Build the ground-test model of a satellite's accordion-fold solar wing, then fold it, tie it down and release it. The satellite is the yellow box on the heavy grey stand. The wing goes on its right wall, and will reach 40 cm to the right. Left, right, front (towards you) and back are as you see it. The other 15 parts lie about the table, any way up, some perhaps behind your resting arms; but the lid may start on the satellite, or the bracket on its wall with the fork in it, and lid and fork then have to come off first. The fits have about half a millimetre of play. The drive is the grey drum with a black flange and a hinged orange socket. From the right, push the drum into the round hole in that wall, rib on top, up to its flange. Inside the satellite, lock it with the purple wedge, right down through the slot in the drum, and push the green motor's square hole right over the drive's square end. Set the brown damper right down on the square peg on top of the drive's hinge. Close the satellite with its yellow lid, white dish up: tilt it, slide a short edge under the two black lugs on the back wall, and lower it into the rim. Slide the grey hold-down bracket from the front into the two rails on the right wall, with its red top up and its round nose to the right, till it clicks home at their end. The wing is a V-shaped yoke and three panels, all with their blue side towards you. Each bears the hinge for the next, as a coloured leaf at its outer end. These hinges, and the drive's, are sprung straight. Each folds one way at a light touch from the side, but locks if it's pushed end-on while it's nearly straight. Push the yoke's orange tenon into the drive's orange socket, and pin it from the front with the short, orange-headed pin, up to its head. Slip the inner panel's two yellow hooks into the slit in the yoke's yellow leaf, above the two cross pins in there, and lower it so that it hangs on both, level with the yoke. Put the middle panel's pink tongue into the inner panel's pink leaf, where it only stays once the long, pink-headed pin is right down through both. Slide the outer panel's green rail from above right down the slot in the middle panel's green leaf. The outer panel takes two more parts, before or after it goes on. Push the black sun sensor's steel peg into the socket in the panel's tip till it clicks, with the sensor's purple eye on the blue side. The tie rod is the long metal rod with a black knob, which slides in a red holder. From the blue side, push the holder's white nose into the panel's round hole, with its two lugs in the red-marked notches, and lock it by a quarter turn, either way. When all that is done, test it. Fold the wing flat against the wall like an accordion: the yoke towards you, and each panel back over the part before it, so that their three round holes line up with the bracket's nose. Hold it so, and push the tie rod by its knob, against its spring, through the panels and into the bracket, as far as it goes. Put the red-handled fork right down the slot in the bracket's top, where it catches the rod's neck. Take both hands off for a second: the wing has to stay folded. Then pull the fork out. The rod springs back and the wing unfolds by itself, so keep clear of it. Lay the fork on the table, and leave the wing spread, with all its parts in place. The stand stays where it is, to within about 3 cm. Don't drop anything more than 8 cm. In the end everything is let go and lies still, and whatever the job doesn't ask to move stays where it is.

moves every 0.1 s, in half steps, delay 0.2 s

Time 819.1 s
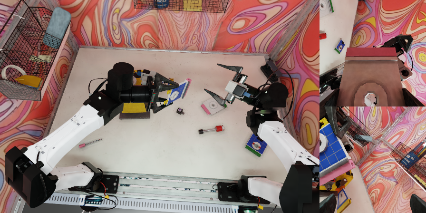C562 R544630348410487542539431562090 L514636336596524516520405525078

R465514469553478484500 L500470500510502493490
R466518471551480485500 L501488502505502496490
R469522471549482486500
R470522473548482487500
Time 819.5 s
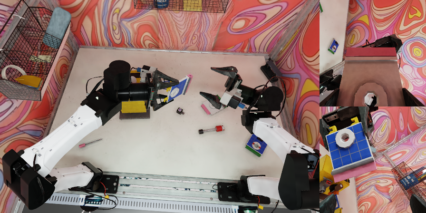C562 R538630343405485528527415545090 L514630335597519516516403519078

R471522477542484489500 L500504503
R473522483534488492500 L500504503
R480516490525492494500 L501504504
R483512497516496495500 L501504502
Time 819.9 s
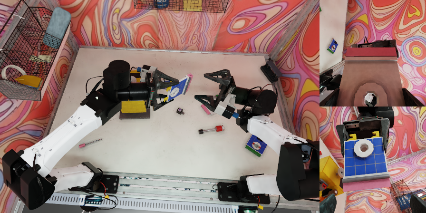C562 R533632339402485515519405527090 L514630335597518515515403518078

R484510505508498497500 L501504502
R482510509 L501504502
R481510511 L501504502
R482508516 L501504502
